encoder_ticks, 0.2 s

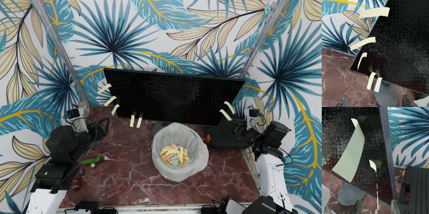R joints -33 67 54 -8 -60 -6, 347 -354 313, 86 47 -19, 43 -88 -22, 37. L joints -4 44 58 -25 9 -28, 293 255 372, 95 -22 -22, -10 -88 46, 65. Camera -74 21 847, 69 -4 -72, -2 -100 3
1674,2810,2668,1959,1371,1980,37,1999,2552,2705,1764,2147,1734,65

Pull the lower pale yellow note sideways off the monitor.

1690,2818,2665,1992,1398,2004,37,1999,2552,2705,1764,2147,1734,63
